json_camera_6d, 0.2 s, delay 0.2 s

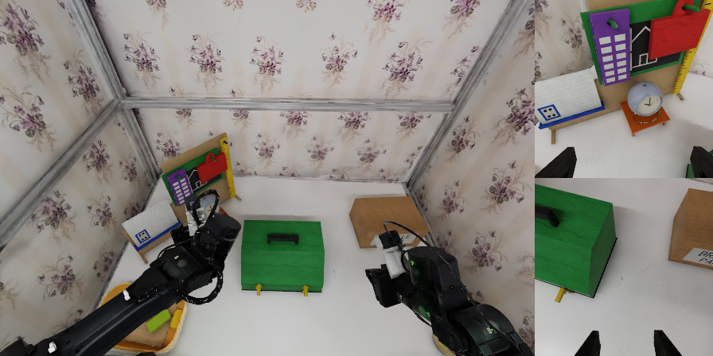R 266 226 622, -19 0 98, 96 -20 18, 38. L -183 118 692, -35 -34 87, 92 -28 26, 87. Camera 851, -1 -70 -72
{"right": {"position": [0.266, 0.226, 0.622], "rotation": [-0.198, -0.980, -0.038, 0.962, -0.201, 0.183], "gripper": 0.038}, "left": {"position": [-0.183, 0.118, 0.692], "rotation": [-0.150, -0.898, -0.414, 0.924, -0.276, 0.263], "gripper": 0.087}}

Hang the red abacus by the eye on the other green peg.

{"right": {"position": [0.266, 0.226, 0.622], "rotation": [-0.196, -0.980, -0.039, 0.963, -0.200, 0.183], "gripper": 0.038}, "left": {"position": [-0.185, 0.117, 0.689], "rotation": [-0.143, -0.896, -0.420, 0.923, -0.274, 0.271], "gripper": 0.088}}
